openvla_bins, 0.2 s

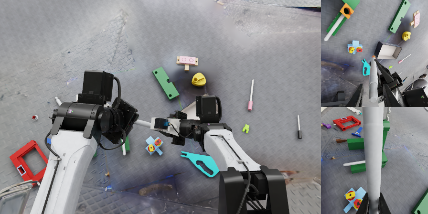R -9 66 725, -83 0 55, 12 -98 18, 15. L -79 40 624, 34 8 94, 51 -85 -11, 32. Camera 875, 0 -36 -93

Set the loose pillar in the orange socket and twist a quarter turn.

128 128 128 128 128 128 0 128 128 128 128 128 128 73
